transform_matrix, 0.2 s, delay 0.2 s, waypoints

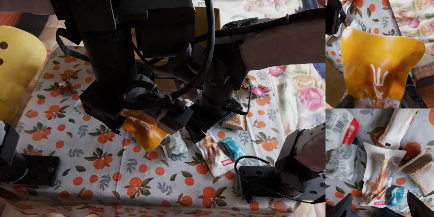R 103 -136 56, 0 -2 -100, 64 -77 2, 80. L 35 30 202, 0 -2 -100, -89 45 -1, 56. Camera -198 -43 557, 58 3 -81, 5 -100 0
right matrix: 0.766 0.643 0.002 0.103 0.643 -0.766 -0.020 -0.136 -0.012 0.016 -1.000 0.056; gripper: 0.080
left matrix: -0.453 -0.892 0.001 0.035 -0.891 0.453 -0.016 0.030 0.014 -0.008 -1.000 0.202; gripper: 0.056

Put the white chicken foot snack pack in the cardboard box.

right matrix: 0.773 0.634 -0.004 0.101 0.634 -0.773 -0.029 -0.140 -0.021 0.020 -1.000 0.032; gripper: 0.078
left matrix: -0.463 -0.886 0.003 0.083 -0.886 0.463 0.011 0.073 -0.011 0.003 -1.000 0.202; gripper: 0.053
